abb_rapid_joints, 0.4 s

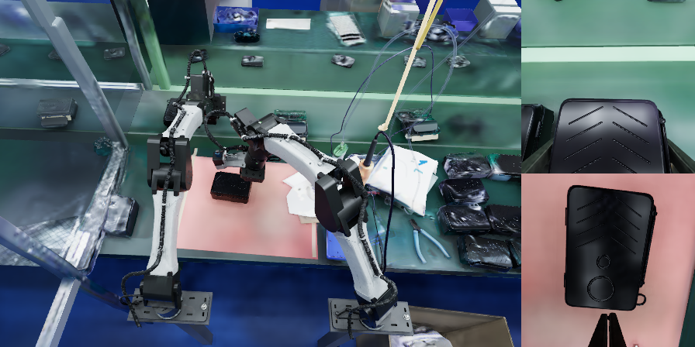R joints 40 132 121 -68 -10 -49, 355 80 87, 3 24 -97, 100 0 3, 3. L joints -2 148 128 -20 -2 0, 678 241 69, 76 1 -65, -1 -100 -2, 88. Camera -164 23 891, 56 2 -83, 5 -100 1
T_ROB_R: MoveAbsJ [40.5,131.6,120.7,-68.5,-9.5,-48.5], vmax, fine, tool0;
T_ROB_R: g_MoveTo 2.6;
T_ROB_L: MoveAbsJ [-2.0,148.0,127.8,-20.4,-2.1,-0.3], vmax, fine, tool0;
T_ROB_L: g_MoveTo 88.3;

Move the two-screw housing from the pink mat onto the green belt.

T_ROB_R: MoveAbsJ [41.2,135.3,128.4,-73.8,-11.0,-47.6], vmax, fine, tool0;
T_ROB_R: g_MoveTo 0.0;
T_ROB_L: g_MoveTo 82.2;
